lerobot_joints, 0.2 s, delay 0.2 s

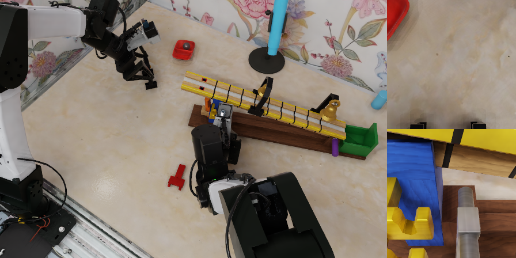R joints 50 122 59 35 27 14, 400 39 43, 86 29 -42, 32 -95 0, 29. L joints 14 114 78 -29 32 48, 461 327 67, 48 -42 -77, -66 -75 0, 87. Camera -7 -140 714, 46 30 -83, 54 -84 -1
{"right_j1.pos": 49.6, "right_j2.pos": 121.5, "right_j3.pos": 58.8, "right_j4.pos": 35.0, "right_j5.pos": 27.1, "right_j6.pos": 13.5, "right_grip.pos": 31, "left_j1.pos": 13.9, "left_j2.pos": 113.9, "left_j3.pos": 78.2, "left_j4.pos": -29.1, "left_j5.pos": 32.3, "left_j6.pos": 47.9, "left_grip.pos": 93}

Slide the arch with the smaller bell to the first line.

{"right_j1.pos": 49.6, "right_j2.pos": 121.5, "right_j3.pos": 58.8, "right_j4.pos": 35.4, "right_j5.pos": 27.2, "right_j6.pos": 13.5, "right_grip.pos": 0, "left_j1.pos": 13.9, "left_j2.pos": 113.9, "left_j3.pos": 78.2, "left_j4.pos": -29.1, "left_j5.pos": 32.3, "left_j6.pos": 47.9, "left_grip.pos": 90}
